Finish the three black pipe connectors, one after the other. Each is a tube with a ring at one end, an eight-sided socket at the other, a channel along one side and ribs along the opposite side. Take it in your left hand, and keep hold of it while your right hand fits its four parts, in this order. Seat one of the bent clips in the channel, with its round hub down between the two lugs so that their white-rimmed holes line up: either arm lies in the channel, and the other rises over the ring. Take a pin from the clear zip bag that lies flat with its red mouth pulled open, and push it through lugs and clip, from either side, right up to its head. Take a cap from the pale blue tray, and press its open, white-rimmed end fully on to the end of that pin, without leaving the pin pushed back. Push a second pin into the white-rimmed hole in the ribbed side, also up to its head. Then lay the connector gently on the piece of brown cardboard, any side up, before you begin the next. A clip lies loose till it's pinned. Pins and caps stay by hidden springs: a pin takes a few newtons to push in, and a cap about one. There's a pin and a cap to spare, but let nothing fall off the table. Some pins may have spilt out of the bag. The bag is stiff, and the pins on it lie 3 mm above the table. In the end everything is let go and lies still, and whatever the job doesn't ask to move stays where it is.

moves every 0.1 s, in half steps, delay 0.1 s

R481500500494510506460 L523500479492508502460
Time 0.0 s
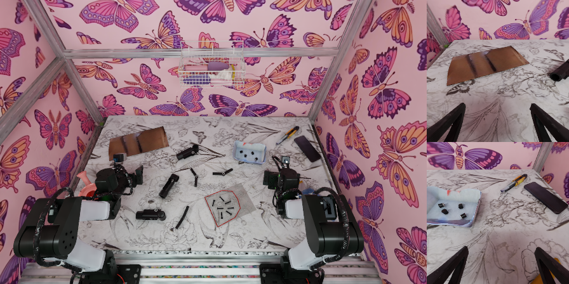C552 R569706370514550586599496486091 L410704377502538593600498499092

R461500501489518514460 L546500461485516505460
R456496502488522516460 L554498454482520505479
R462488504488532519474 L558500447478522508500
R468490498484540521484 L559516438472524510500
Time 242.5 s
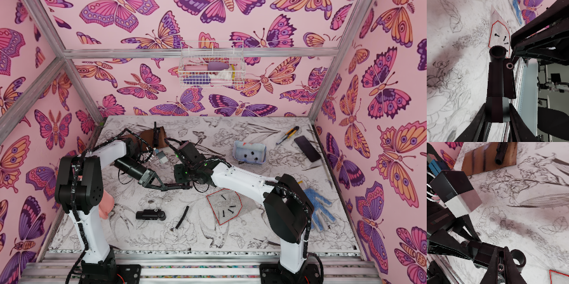C552 R466687357449577539585538536007 L450697344579554470533423446030

R502502494 L500496500
R502502494
R502502494
R502502494
R502502494
R500500496
R500498496
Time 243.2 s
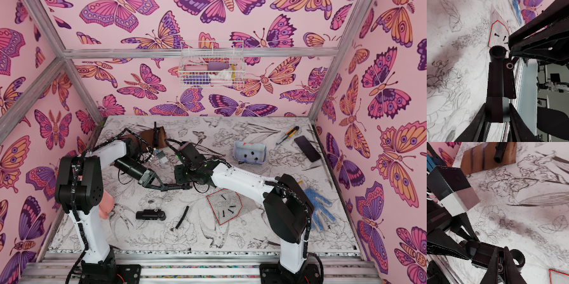C552 R466688357450578538585537536007 L450697344579554470533422446030

R499496497
R499496497
R499496497
R500498493
R500498488
R500498488
R499498494
hold
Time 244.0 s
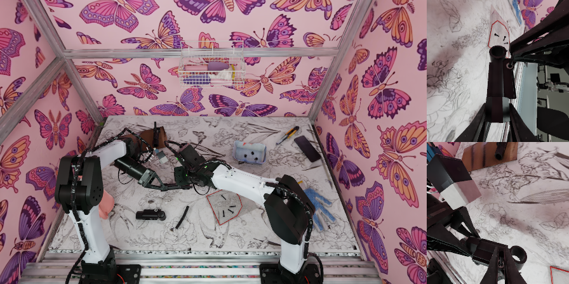C552 R466688355449578537585538537007 L450697344579554470533422446030

R501498503
R501498503
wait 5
R503502499
R503504499498500499495
R503504499
hold
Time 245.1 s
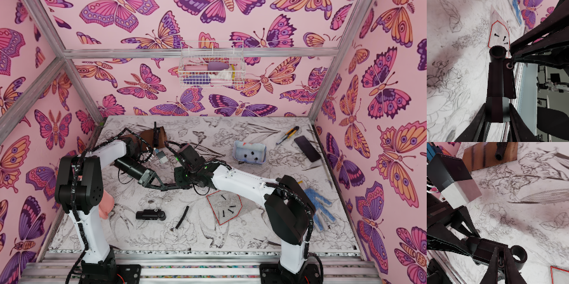C552 R466688355449578538585538537007 L450697344579554470533423446030

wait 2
L500494507503500499490
L500490514507498500490
L501486520510498499490
L501486520510500499490
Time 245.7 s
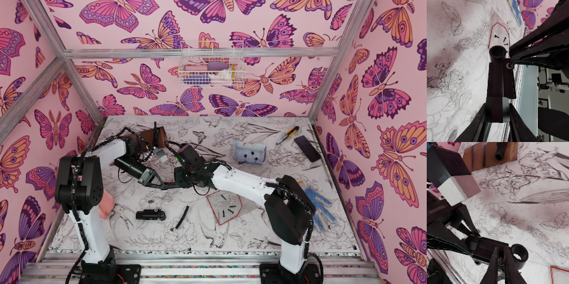C552 R466688355449578538585538537007 L450696345579554471533423445030

L502484523512500500490
L502484523512500500490
R500504496 L502488516508500498490
R500506493 L501492510506498499490
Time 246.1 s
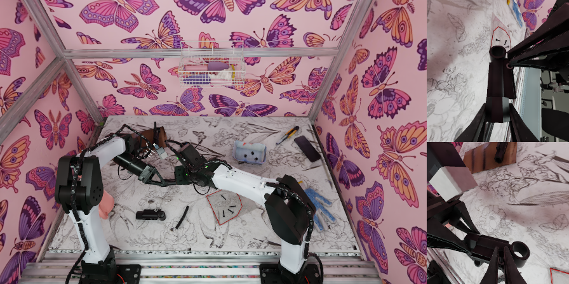C552 R466687356449577539585538536007 L450695348578556473533426442030

R503508492 L502496504501498498490
R503508492 L501500498
R503508492 L502504494498498499490
R503508492 L502504494
R501508491 L502504494
R502506494 L502502497
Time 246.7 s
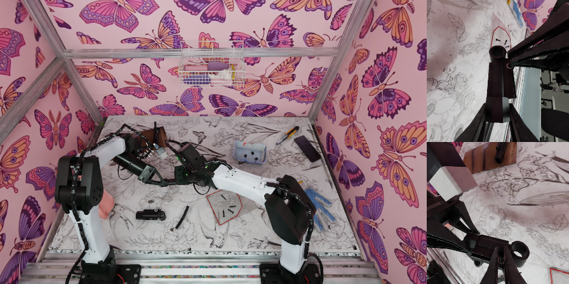C552 R466687356449577539585538536007 L450695348578556473533426442030

R502506494 L502502497
R500506496
R500504496
R500504496
R500504496
R499504497
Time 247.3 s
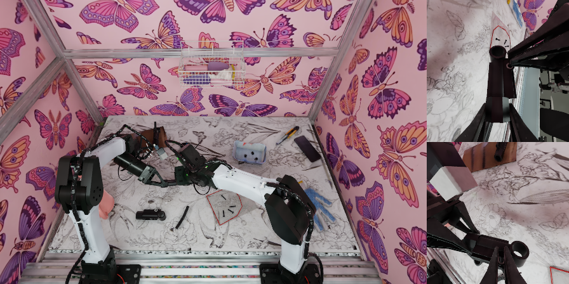C552 R467687355449577538585538536007 L450695347579556473533425443030

hold
hold
hold
hold
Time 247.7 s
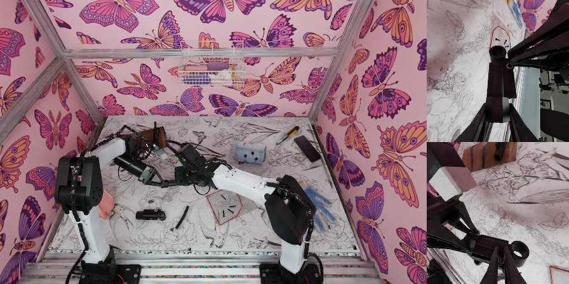C552 R467688355449578538585538536007 L450695347579555473533425443030

hold
hold
hold
hold
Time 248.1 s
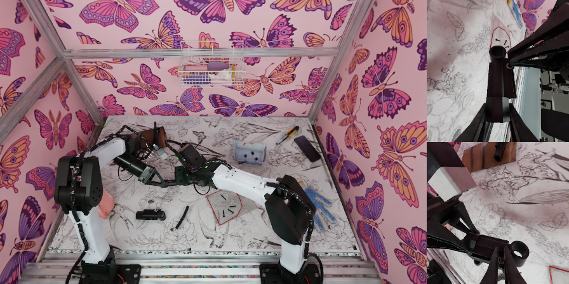C552 R467687355450577538585538536007 L450695347579555473533425443030

R499504497
R497486512507502504515 L495508492497504505490
R493466526513506509515 L492516483495508508490
R493468526513506509512 L492514483495506508490
R491468525513504509500 L492514483495506508490
R492468523511504509500 L493522470487506509490
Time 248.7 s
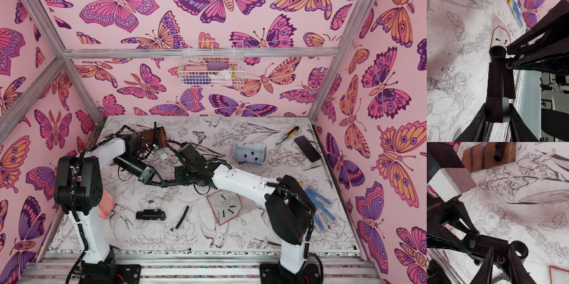C552 R467687355450578538585538536020 L450695347578556473534425442030

R492468523511504509500 L492530457481506507490
R492468523511504509500 L491528459481506507490
R495480516508502505500 L493520470487504506490
R497490508505502503500 L497512479491504503490
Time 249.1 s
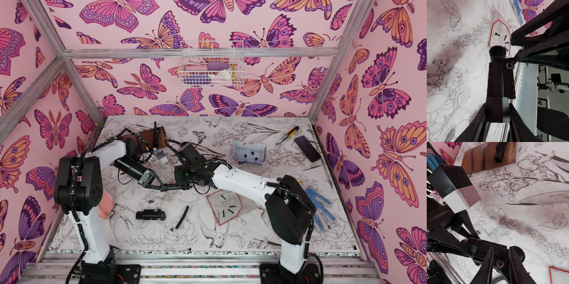C552 R467687356450577539585538536020 L450697344578555470534423446030

R498496503502500501500 L497512482490502501490
R498500499 L498510484493500500490
R498504499500500500500 L500508486491500499490
R498504499500500500500 L501506487492500497490
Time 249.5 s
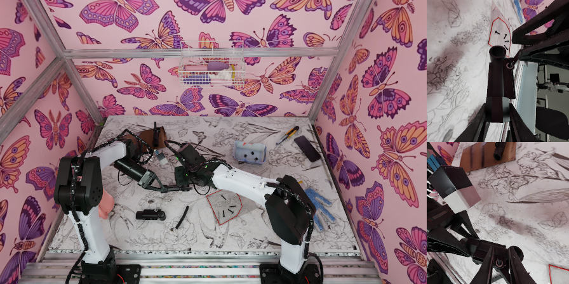C552 R467687355450578538586537536020 L450698343578555469534422447030

L502500494497500498490
R498500506 L500496500
R497498508 L502496501498500499490
R495498508
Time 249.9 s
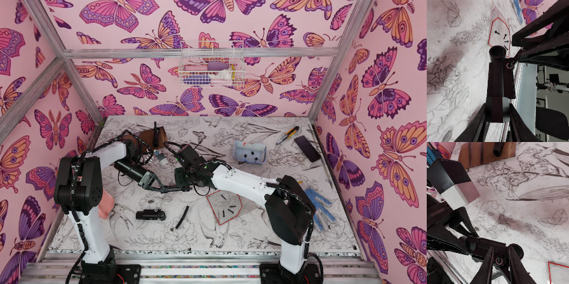C552 R467688354451579536586536536020 L450698343578554470534422447030

R495498508
R495496508
R495496508
R496496509
R496496509
R496496509
R496496509 L498500496
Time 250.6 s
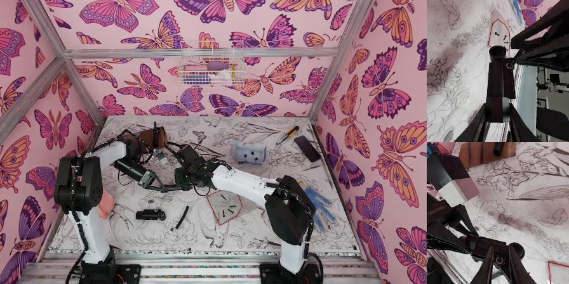C552 R467688354451580536586536536020 L450698343579554470533422447030

R496496509 L498502496
R496496509
R496496509
R497498508
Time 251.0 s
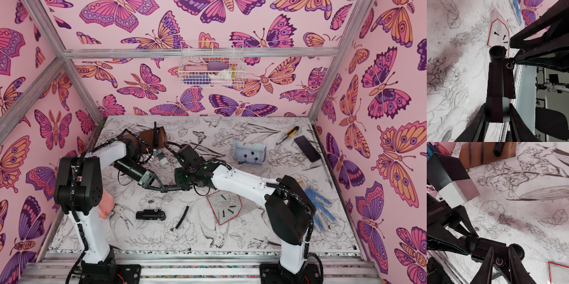C552 R467688354451579537586536536020 L450697343579554470533422448030

R498500506
R500502504
R502504504
R503506502
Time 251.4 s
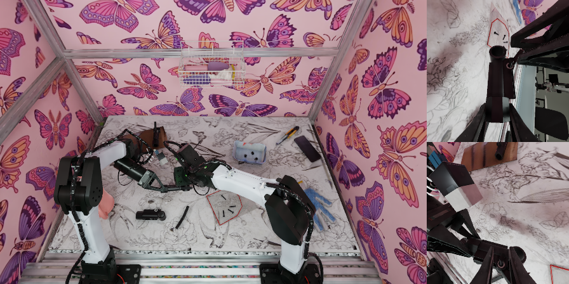C552 R466687354450578538585537537020 L450697343579554470533421448030

R503504502
R503506502
R503506502
R503506502
R503506502
R503506502
R506508502498500499480 L501494513506500499490
R508508503499502497480 L502486527512500500490
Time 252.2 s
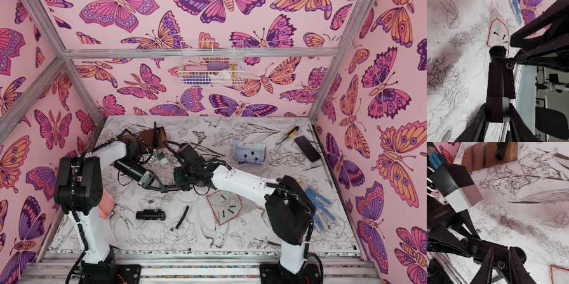C552 R466687354450578538585537537014 L450697343579554470533422447030

R507508500499502497494 L502480534516500498490
R506506499 L502478534517500499490
R507510497 L502484523511500498490
R508516488494498494500 L503488518508498498490
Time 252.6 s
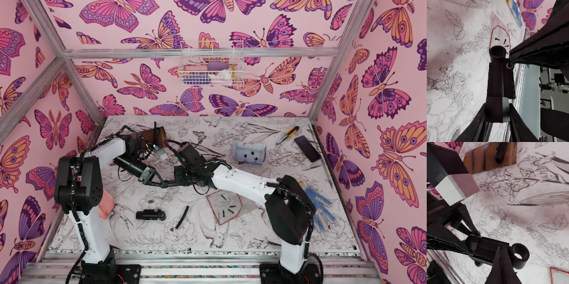C552 R466687356449577540585538536000 L450695347579555473533425442030

R510526478491496492500 L505484522509496494490
R512534470486494489500 L507478526511494490490
R515544462483494486500 L511470535515494488490
R517554451479492484500 L512462544520492484490
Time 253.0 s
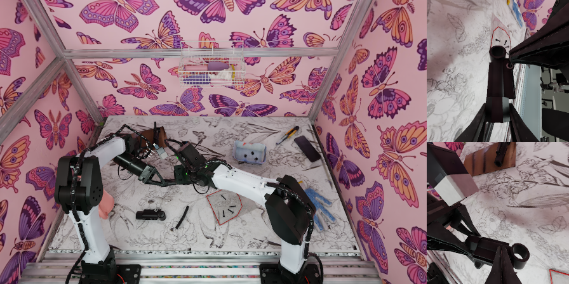C552 R466686357449576541585538536000 L450695348579556473533426441030

R517554451478492483500 L511460545520492484490
R518554450478492483500 L511462543520492484490
R517552451479490484500 L512462541520492484490
R516552449478490483500 L512460544520492484490
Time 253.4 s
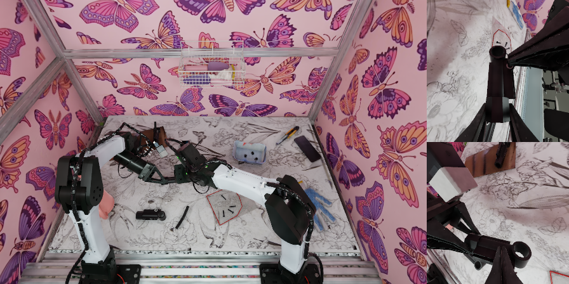C552 R466686357449575542585538536000 L450694350579557475533427440030

R516554449478490483500 L511458545522492484490
R517554447478490483500 L513456546522492484490
R517556444476490482500 L512458544521492482490
R518558443474490481500 L513458542521492482490
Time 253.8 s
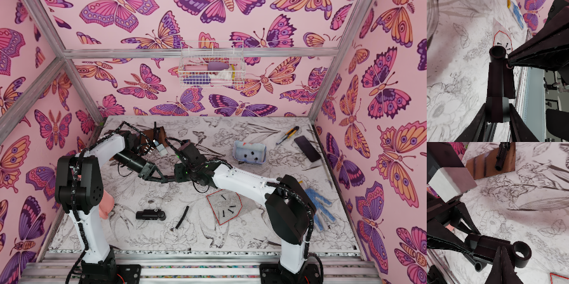C552 R466685358448574543585539536000 L450693351578558476533429438030

R517552447478490483500 L512470526514492485490
R514546452479492484500 L511480516508494488490
R514542456481492485500 L509486508505496489490
R512538460483492486500 L508490503501496491490
R512536463484494488500 L508494498500496493490
R511532464486494489500 L506498494497496493490
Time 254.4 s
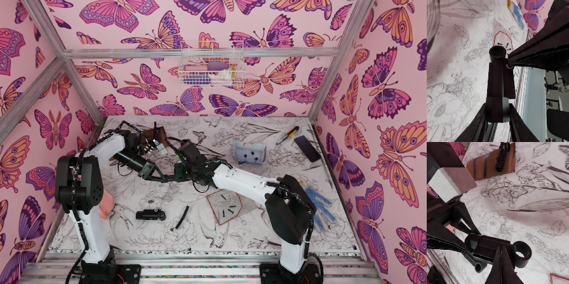C552 R466685359448574543585539536000 L450693351578558476533429438030

R512532467486494489500 L505502492497498493490
R510526473489496491500 L506502490496498495490
R510522478491496492500 L505504489495498497490
R510520480491498492500 L505504489
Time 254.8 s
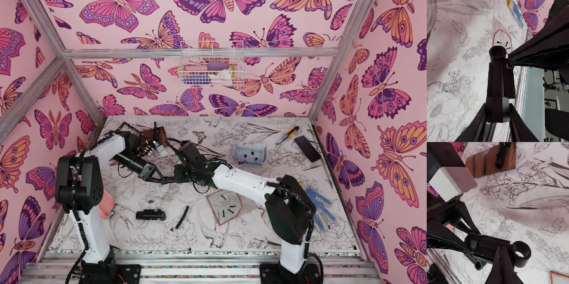C552 R466686357449575541585538536000 L450694350578557475533428439030

R509518482493498493500 L503502492
R508516484493498493500 L503500495
R505514484494498494500
R505512484494498494500
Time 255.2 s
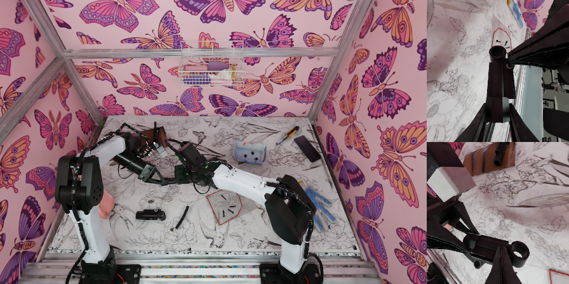C552 R467687357449576541585538536000 L450694349578557474533427440030

R505512484494498494500
R505512484494498494500
R505512484494498494500
R503512485496498495500
R503508488496498495500 L501496503
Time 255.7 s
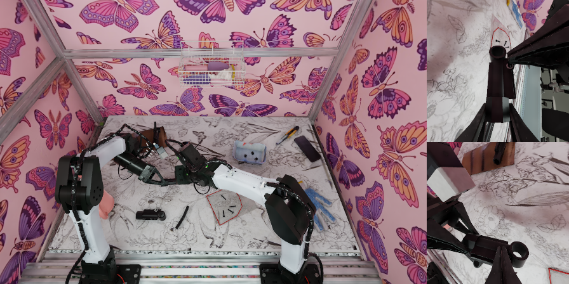C552 R467687356450577540586537536000 L450695348579556473533426442030

R502508489 L500496504
R502508489 L501494503
R502508489 L501494503
R502508489 L501494503
R502508489 L501494503
R502508489 L501494503
R502508489 L501494503
R502508489 L501494503
R502508489 L501494503
R501506491 L501494506
R503506492 L501492506
R503506492 L501492506
R503506492 L501492506
R503506492 L501492506
R503506492 L501492506
R503506492 L500494504
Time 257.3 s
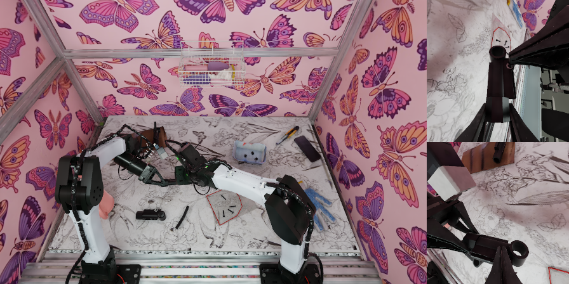C552 R467687356450577540586537536000 L451695348579556473533426442030

R502506494 L500494504
R502506494 L500494504
R502504494 L502494504
R500504496 L501496503
R500504496 L501494503
R500504496 L500494504
R500504496 L501496503
R500504496 L501496503
R500504496 L501496503
R500504496 L501496503
R500504496 L501494503
R500504496 L501496503
R500504496 L501496503
R500504496 L501496503
R500504496 L501496503
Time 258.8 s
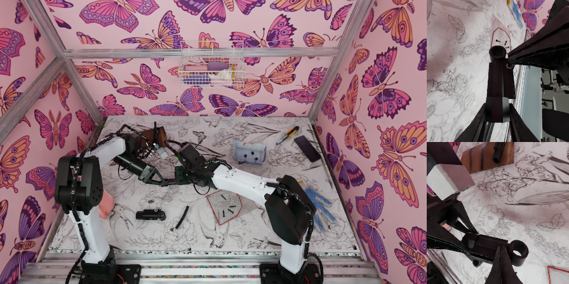C552 R467687356451577540586536535000 L451695348579556474533426441030

R500504496 L501496503
R499504497 L501496503
L501496503
L501496503
L501494506503500499490
L502492511506500499490
L501490513506500499490
L502488516508500498490
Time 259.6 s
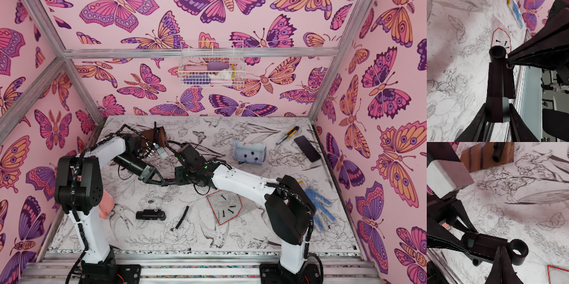C552 R467688356451578539586536535000 L451695349579556474533426441030

R500504496 L502486516508500498490
R500506496497498501500 L503488514507500497490
R503516485493496496500 L506480520509498494490
R504526479490496494500 L508474529512496489490
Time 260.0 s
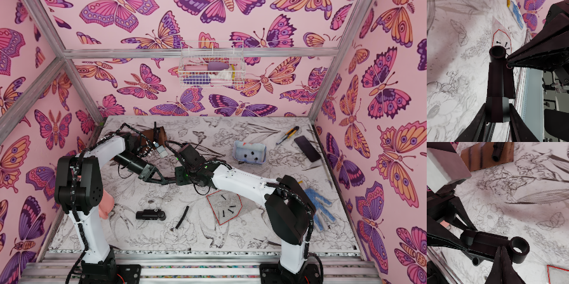C552 R467688355451578539586536535000 L451694350579557475533427440030

R508534469487494491500 L510464537517494485490
R512546460481492488500 L513454546520490480490
R510546459481492488500 L513454546520490480490
R511548457480492490500 L513454546520490480490
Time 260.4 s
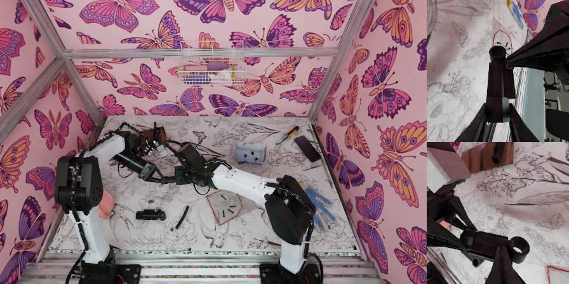C552 R467687356451577540586536535000 L450694350578557476533429438030

R511548457479490489500 L513452546520490480490
R512548455480490487500 L514452549520490480490
R511550453480490487500 L513452546520490480490
R511552453480490487500 L514454545520492480490
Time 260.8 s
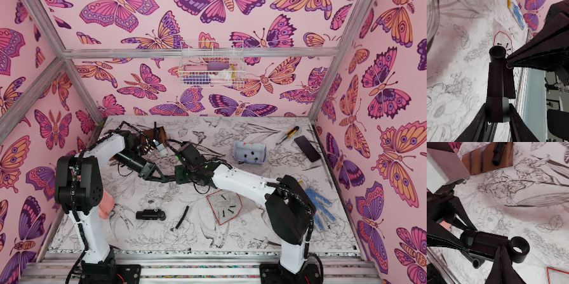C552 R467687357451577541586536535000 L450693351578558476533430437030

R509544456480490490500 L512468529514492483490
R508538462484492492500 L510476521509494487490
R506534466485492493500 L509484513503494488490
R505528470487494494500 L507488507502496489490
R503526473489494495500 L506492502499496490490
R502522475491494496500 L506496499498496492490
R501520479492494497500 L504500493495498492490
R501514484494496498500 L504504491494498494490
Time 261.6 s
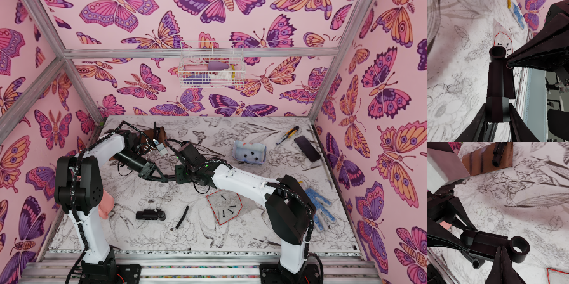C552 R467687357451577541586536535000 L450693351578558476533430437030

R500510488496496500500 L505506489493498496490
R499510490 L505508489493498496490
R501510491 L503506492495498497490
R502508494 L503504495
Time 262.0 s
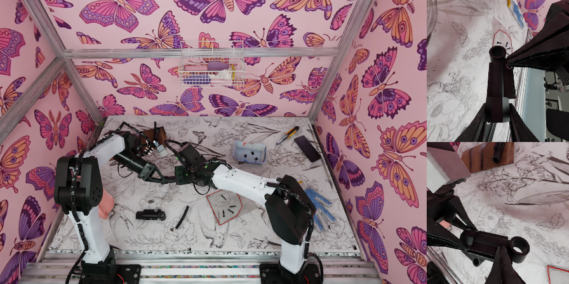C552 R467687356451578540586536535000 L450693350578558476533429438030

R500508496 L504504498
R500508496 L504504498
R500506496 L504504498
R500508496 L504504498
R500506496 L504504498
R500506496 L502502497
R500506496
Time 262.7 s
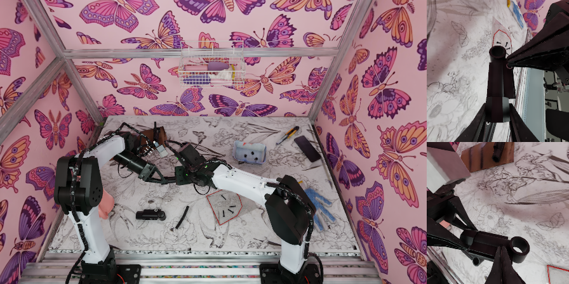C552 R467687356451578539586536535000 L450694350578557476533428438030

R499506497
R499506497
R499506497
R499504497
R499504497
R499504497
R499504497
R499504497
R499504497
R498504499
hold
